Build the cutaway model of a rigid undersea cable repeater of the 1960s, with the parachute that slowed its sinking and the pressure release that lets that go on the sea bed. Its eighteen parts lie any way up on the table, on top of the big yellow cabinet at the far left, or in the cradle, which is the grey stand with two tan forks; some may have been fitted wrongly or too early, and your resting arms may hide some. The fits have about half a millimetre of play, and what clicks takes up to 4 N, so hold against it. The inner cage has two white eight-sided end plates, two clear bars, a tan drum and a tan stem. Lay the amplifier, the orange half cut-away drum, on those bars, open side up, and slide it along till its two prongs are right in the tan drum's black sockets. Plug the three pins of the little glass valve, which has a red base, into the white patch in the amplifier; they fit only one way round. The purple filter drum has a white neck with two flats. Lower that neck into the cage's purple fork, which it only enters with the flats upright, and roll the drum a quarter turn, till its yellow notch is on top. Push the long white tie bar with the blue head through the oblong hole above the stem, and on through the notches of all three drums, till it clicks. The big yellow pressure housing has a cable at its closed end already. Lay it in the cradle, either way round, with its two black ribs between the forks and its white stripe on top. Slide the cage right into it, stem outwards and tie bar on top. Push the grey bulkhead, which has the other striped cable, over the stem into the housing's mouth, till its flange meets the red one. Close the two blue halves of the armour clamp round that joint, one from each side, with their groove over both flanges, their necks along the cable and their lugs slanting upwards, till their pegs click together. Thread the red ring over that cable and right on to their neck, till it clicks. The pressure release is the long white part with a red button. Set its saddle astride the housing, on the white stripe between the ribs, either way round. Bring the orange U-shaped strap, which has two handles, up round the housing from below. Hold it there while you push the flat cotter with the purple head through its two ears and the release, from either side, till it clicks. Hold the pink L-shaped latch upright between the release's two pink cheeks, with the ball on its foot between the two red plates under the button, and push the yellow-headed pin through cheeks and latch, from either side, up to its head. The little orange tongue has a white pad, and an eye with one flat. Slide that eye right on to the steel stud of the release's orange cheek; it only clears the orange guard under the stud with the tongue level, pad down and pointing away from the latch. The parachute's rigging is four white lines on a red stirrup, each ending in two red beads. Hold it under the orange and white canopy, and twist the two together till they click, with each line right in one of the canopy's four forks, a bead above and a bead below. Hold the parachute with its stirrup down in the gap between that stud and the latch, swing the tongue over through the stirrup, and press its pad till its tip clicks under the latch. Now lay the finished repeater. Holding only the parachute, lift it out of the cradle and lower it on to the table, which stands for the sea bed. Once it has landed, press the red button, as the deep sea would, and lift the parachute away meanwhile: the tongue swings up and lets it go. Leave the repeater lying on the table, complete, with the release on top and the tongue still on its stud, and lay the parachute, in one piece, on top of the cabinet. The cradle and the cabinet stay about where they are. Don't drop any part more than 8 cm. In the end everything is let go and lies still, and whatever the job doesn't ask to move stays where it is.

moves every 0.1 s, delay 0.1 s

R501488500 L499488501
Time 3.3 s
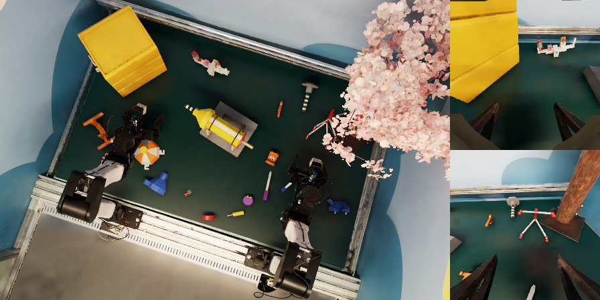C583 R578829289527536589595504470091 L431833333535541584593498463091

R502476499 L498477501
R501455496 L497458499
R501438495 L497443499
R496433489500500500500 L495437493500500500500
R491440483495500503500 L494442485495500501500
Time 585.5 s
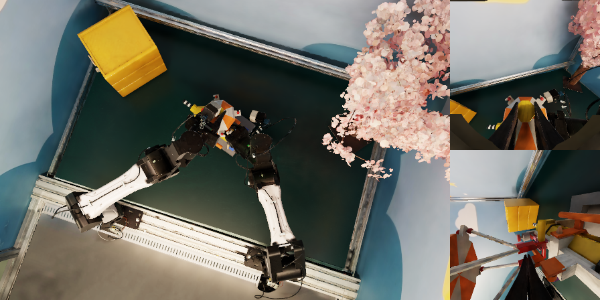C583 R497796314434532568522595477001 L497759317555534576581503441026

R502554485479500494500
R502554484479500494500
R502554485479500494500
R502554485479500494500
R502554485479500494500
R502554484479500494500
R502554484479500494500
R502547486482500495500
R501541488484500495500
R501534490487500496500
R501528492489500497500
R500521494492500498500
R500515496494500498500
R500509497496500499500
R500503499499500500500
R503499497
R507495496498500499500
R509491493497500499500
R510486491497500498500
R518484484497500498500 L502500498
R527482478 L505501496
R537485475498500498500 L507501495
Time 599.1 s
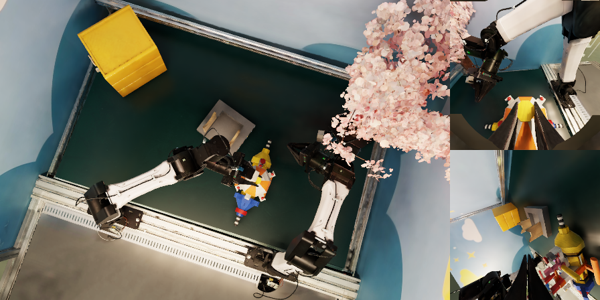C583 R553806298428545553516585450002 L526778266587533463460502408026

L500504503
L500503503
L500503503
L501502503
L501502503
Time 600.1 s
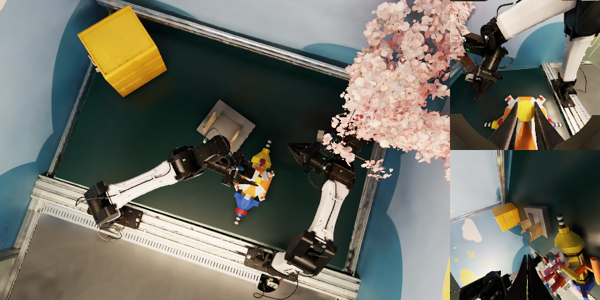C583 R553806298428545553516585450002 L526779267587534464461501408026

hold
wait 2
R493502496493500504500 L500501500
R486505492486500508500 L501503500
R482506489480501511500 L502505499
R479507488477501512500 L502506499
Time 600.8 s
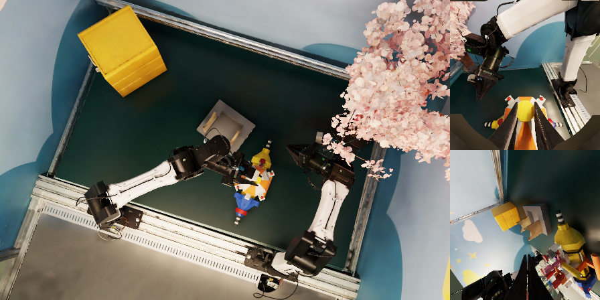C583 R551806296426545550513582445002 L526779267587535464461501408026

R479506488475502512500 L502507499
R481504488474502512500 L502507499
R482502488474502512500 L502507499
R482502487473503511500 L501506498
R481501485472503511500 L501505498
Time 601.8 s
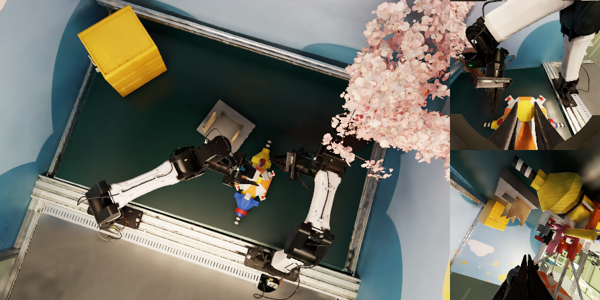C583 R537809286415547526494541409002 L527782267587535464461501408026

R489502495487501504500
R490504497490501503500
R489505497490501503500
R489506497490501502500
R489507497491501502500
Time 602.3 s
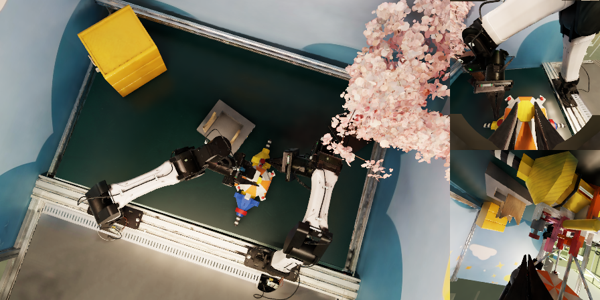C583 R534809284414546522492531405002 L527782267587534464461501408026

R492506498493501502500
R495505498494501501500
R497502499496501501500
R497502499496500501500
R497502498496500501500
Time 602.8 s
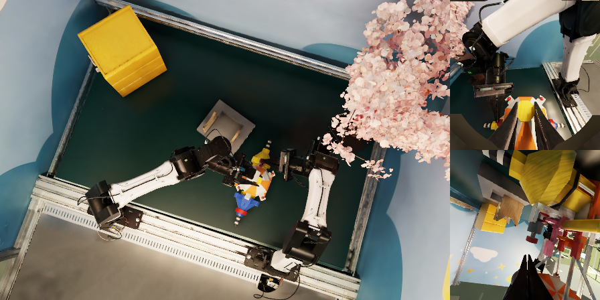C583 R532810284414546521492527404002 L527782267587534464461501408026

R497502498496500501500
R497502498496500501500
R498502498497500501500
R499501499
hold
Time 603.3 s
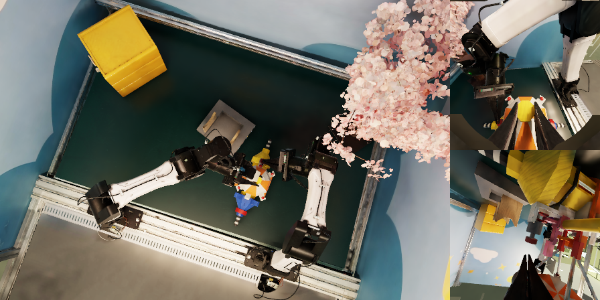C583 R532811284414546520492525404002 L527782267587534464461501408026

hold
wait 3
R500503500
R499508500499500499500
R499511500
R499514501
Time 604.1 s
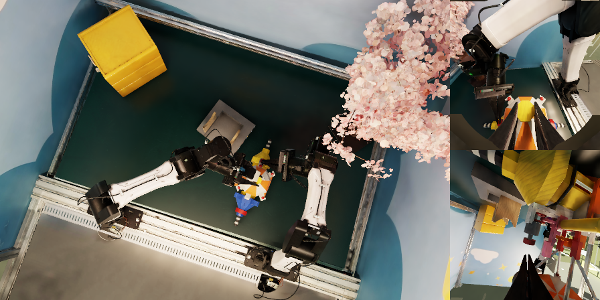C583 R531811283413546519491523403002 L527782267587534464461501408026

R500515501
R501516502
R502515501501501498500
R503514501500500497500
R503512500500500496500
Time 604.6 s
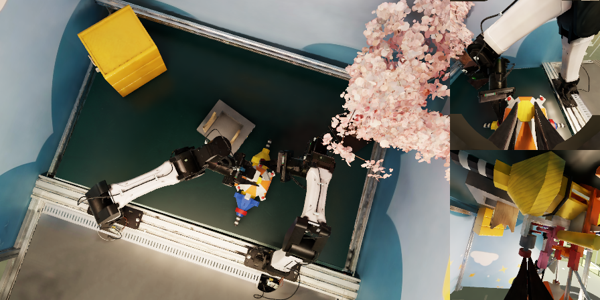C583 R531816283413546518491521403002 L527782267587534464461501408026

R504512499499500495500
R504515499498499495500
R504515498498499495500
R504514498499499495500
R504513498499499495500
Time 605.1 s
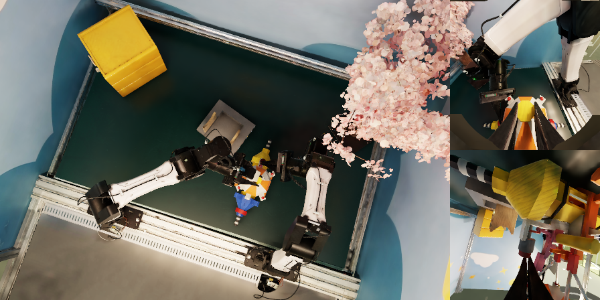C583 R531817283414547518491521403002 L527782267587534464461501408026

R504513498499499495500
R504513498499499495500
R504513498499499495500
R504513498499499495500
R504512499499499496500
R503511498498499496500
R503511498498499496500
R503511498498499496500
R503511498498499496500 L501498503
R503511498498499496500 L503497505
R503511498498499496500 L504495507
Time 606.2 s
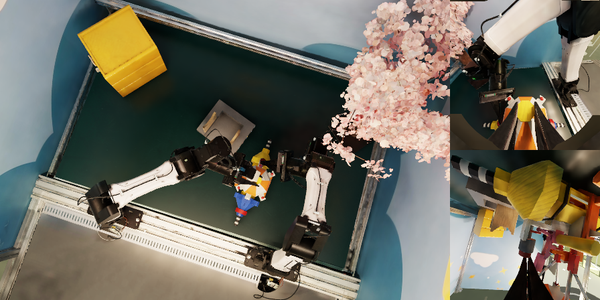C583 R531817283414547518491521403002 L527782266587535464461501408026

R503511498498499496500 L506493509
R503511498498499496500 L507490508
R503511498498499496500 L507490508
R503511498498499496500 L506492508
R503511498498499496500 L506493508
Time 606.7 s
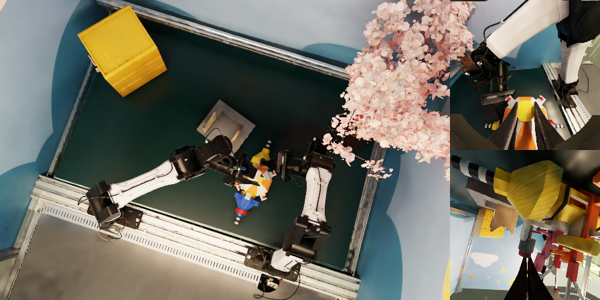C583 R531817283414547518491521403002 L527779267587535464461501408026

R503511498498499496500 L505493507
R503511498498499496500 L505493506
R503511498498499496500 L504492506
R503511498498499496500 L504491506
R503511498498499496500 L504490506
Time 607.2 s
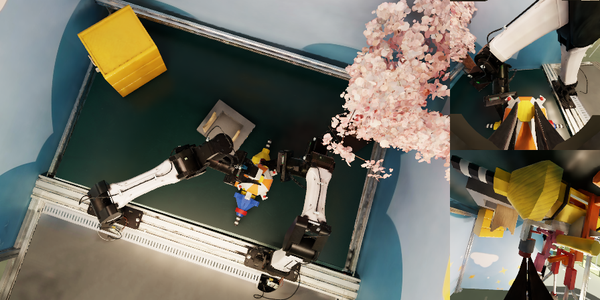C583 R531817283414547518491521403002 L528776267586535464461501408026

R503511498498499496500 L504490506
R503511498498499496500 L504491506
R503511498498499496500 L504492506
R503511498498499496500 L504492506
R503511498498499496500 L504492506
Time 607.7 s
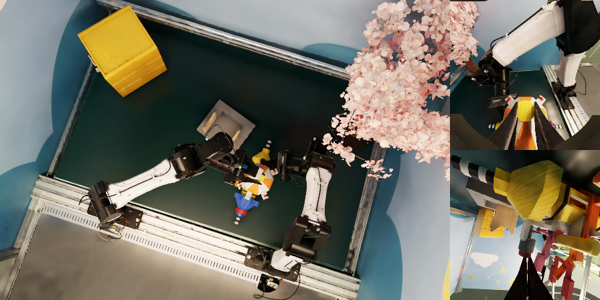C583 R531817283414547518491521403002 L528772268587535464461501408026

R503511498498499496500 L504491505
R503511498498499496500 L504492505
R503511498498499496500 L504492505
R503511498498499496500 L504493505
R503511498498499496500 L504493505
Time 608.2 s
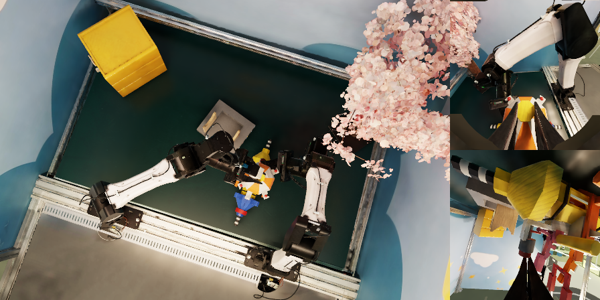C583 R531817283414547518491521403002 L528768268587535464461501408026

R503511498498499496500 L503493505
R503511498498499496500 L503492505
R503511498498499496500 L503492505
R503511498498499496500 L504492506
R503511498498499496500 L504493506
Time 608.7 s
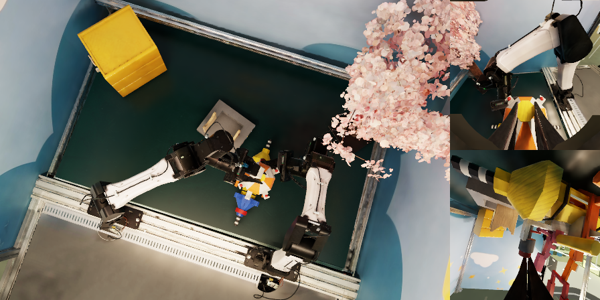C583 R531817283414547518491521403002 L528765268587535464461501408026

R503511498498499496500 L504493506
R503511498498499496500 L503493505
R503511498498499496500 L503493505
R503511498498499496500 L503493505
R503511498498499496500 L503496505
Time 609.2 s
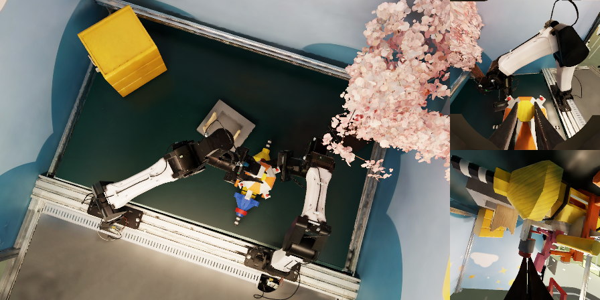C583 R531817283414547518491521403002 L528761268587535464462501408026

R503511498498499496500 L504500505
R503511498498499496500 L504502504
R503511498498499496500 L504502505
R503511498498499496500 L504501505
R503511498498499496500 L504500505
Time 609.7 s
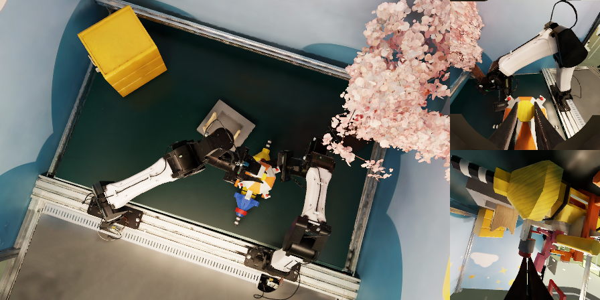C583 R531817283414547518491521403002 L528761268587535464462501408026

R503511498498499496500 L503500504
R503511498498499496500 L502500502
R503511498498499496500
R503511498498499496500 L500498499
R503511498498499496500
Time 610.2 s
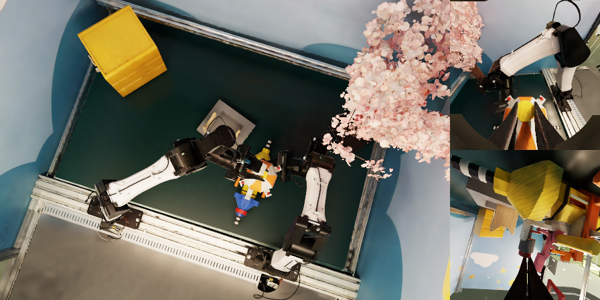C583 R531817283414547518491521403002 L529761269586535463461501408026

R503511498498499496500
R503511498498499496500
R502506499499500498500 L490495504
R500500500500500500500 L480491508
R500495500 L472486518502497500490
R500491500 L466480524505495500490
